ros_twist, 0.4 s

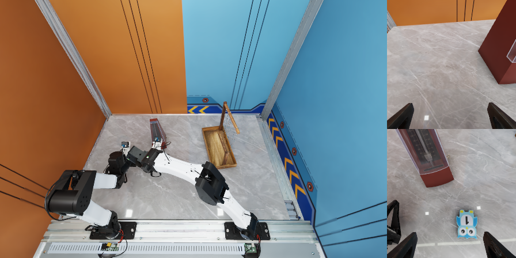R 316 123 128, 67 1 -75, -9 -99 -9, 83. L 382 300 61, 90 0 -44, -2 -100 -6, 93. Camera -125 -70 881, 64 1 -77, 0 -100 -1

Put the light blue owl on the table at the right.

right_twist: {linear: {x: -0.017, y: -0.004, z: -0.009}, angular: {x: 0.00, y: 0.10, z: -0.06}}
right_gripper: {position: 0.082}
left_twist: {linear: {x: 0.000, y: 0.000, z: 0.000}, angular: {x: 0.00, y: 0.00, z: 0.00}}
left_gripper: {position: 0.093}
